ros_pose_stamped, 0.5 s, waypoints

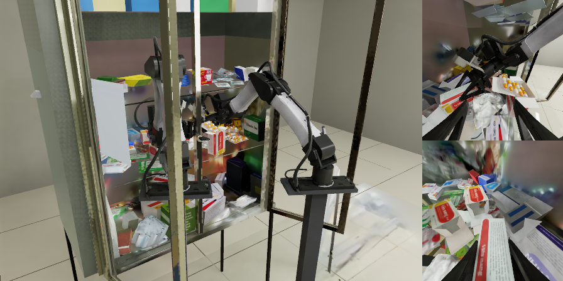R 444 199 54, 4 94 -33, 100 -5 -2, 47. L 311 186 124, 73 -68 -6, -68 -73 1, 70. Camera -898 190 525, 93 -7 -36, -7 -100 0
right_pose: {position: {x: 0.4443, y: 0.1993, z: 0.0541}, orientation: {x: -0.594, y: -0.561, z: -0.413, w: 0.403}}
right_gripper: {position: 0.0468}
left_pose: {position: {x: 0.3109, y: 0.1859, z: 0.1238}, orientation: {x: 0.681, y: -0.261, z: 0.635, w: 0.254}}
left_gripper: {position: 0.0701}

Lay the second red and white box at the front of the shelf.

right_pose: {position: {x: 0.4380, y: 0.1957, z: 0.0681}, orientation: {x: -0.582, y: -0.548, z: -0.428, w: 0.422}}
right_gripper: {position: 0.0443}
left_pose: {position: {x: 0.3113, y: 0.1865, z: 0.1235}, orientation: {x: 0.682, y: -0.261, z: 0.636, w: 0.251}}
